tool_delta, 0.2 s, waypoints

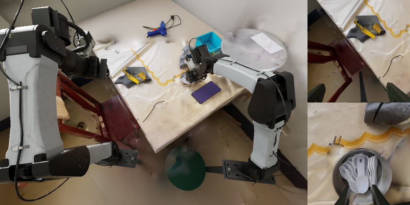R 187 619 477, -16 91 39, 92 0 39, 36. L -239 368 324, 4 88 47, 100 0 -8, 92. Camera 675, -4 89 46, 100 5 0

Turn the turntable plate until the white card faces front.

R499500497500499500499 L500500500500500500500
